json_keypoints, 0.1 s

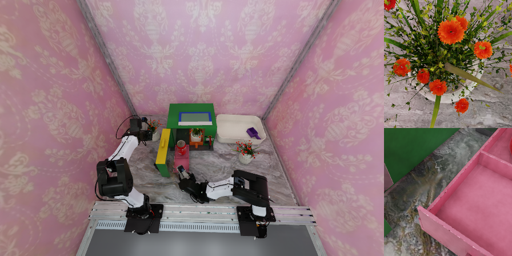R 192 116 58, 68 52 -51, 61 -79 1, 19. L 431 356 149, 64 0 -77, 1 -100 0, 49. Camera -100 40 889, 63 2 -78, 2 -100 0
{"right": {"points": [110.2, 52.8, 119.7, 179.9, 130.9, 57.9, 203.7, 100.2, 58.2]}, "left": {"points": [354.9, 356.3, 241.5, 431.3, 321.7, 149.0, 431.0, 391.0, 148.7]}}

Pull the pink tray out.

{"right": {"points": [89.1, 52.1, 122.1, 162.8, 124.2, 59.9, 175.5, 108.7, 60.2]}, "left": {"points": [354.9, 356.4, 241.6, 431.4, 321.5, 149.1, 431.0, 391.2, 148.8]}}
